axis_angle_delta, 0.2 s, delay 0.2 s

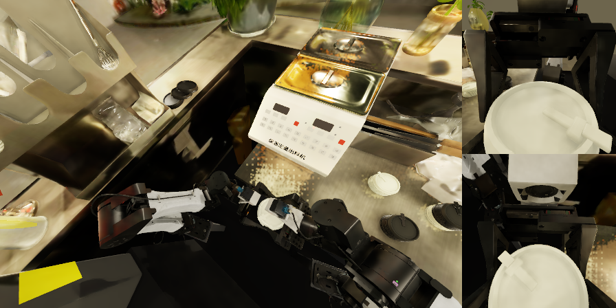R 129 -26 233, 15 77 -63, 98 -20 -1, 90. L 130 -14 208, -21 -98 0, -98 21 2, 95. Camera 68 12 728, 39 27 -88, 31 -94 -15

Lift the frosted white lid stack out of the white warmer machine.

right position: 0.0 0.0 0.0; rotation: -0.15 -0.66 -0.73 0.2; gripper: 8.5
left position: 0.2 -0.1 -0.3; rotation: 0.53 0.17 0.83 0.9
